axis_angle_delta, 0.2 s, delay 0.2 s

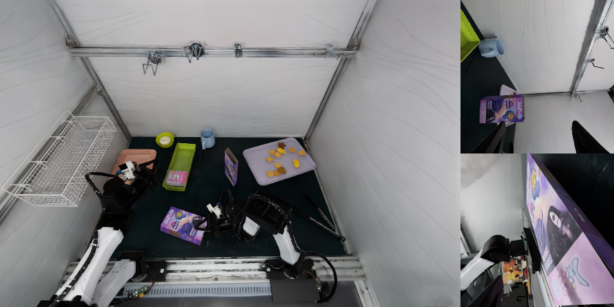R 153 73 50, -11 96 -24, 2 -24 -97, 67. L 317 225 303, 89 -44 -6, 0 -14 99, 70. Camera -125 -41 927, 63 -2 -78, -2 -100 1

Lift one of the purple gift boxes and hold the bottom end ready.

right position: 0.6 1.5 -0.1; rotation: -0.32 0.05 -0.95 2.0; gripper: 6.6
left gripper: 7.0
